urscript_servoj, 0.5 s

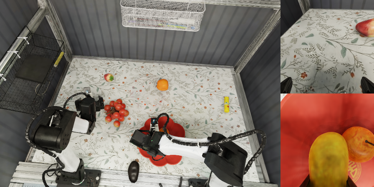R joints 67 102 58 -39 28 62, 194 -41 40, 47 -8 -88, 3 -99 11, 40. L joints -4 100 25 48 -22 -4, 396 336 58, 85 31 -42, 29 -95 -10, 96. Camera -80 20 905, 53 3 -84, 8 -100 1
servoj([1.1627, 1.7736, 1.0135, -0.6878, 0.4968, 1.0842]) # right
rq_move(148) # right
servoj([-0.0732, 1.7415, 0.4328, 0.8441, -0.3764, -0.0751]) # left
rq_move(2) # left

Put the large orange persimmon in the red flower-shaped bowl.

servoj([1.1609, 1.8042, 1.0168, -0.6693, 0.4949, 1.0825]) # right
rq_move(120) # right
